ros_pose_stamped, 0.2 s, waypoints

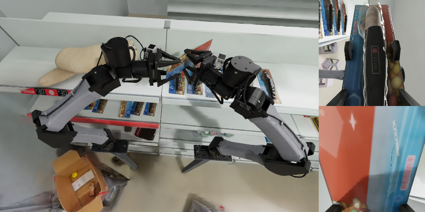R 203 -69 501, 72 69 -1, -4 2 -100, 61. L 154 -29 504, 12 -99 -2, 3 -2 100, 62. Camera -195 4 842, 51 3 -86, 7 -100 1
right_pose: {position: {x: 0.2027, y: -0.0688, z: 0.5014}, orientation: {x: -0.649, y: 0.294, z: -0.262, w: 0.651}}
right_gripper: {position: 0.0607}
left_pose: {position: {x: 0.1542, y: -0.0295, z: 0.5039}, orientation: {x: 0.712, y: 0.054, z: 0.034, w: 0.699}}
left_gripper: {position: 0.0615}

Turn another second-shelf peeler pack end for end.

right_pose: {position: {x: 0.2031, y: -0.0677, z: 0.5015}, orientation: {x: -0.648, y: 0.293, z: -0.262, w: 0.653}}
right_gripper: {position: 0.0204}
left_pose: {position: {x: 0.1545, y: -0.0294, z: 0.5035}, orientation: {x: 0.712, y: 0.055, z: 0.034, w: 0.699}}
left_gripper: {position: 0.0204}
